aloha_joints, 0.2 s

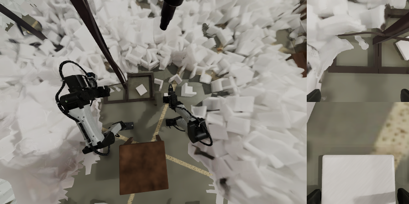R joints 14 73 22 -10 7 12, 257 -217 20, 50 0 -87, 1 -100 1, 93. L joints 14 77 98 -84 6 10, 275 308 316, 46 -1 -89, 3 -100 2, 94. Camera 65 -6 894, 17 -5 -98, -8 -100 4
[0.240, 1.348, 1.712, -1.465, 0.113, 0.181, 1.00, 0.245, 1.266, 0.379, -0.171, 0.127, 0.206, 0.99]

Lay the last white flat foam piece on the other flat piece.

[0.240, 1.348, 1.712, -1.465, 0.113, 0.181, 1.00, 0.248, 1.277, 0.381, -0.177, 0.128, 0.209, 1.00]
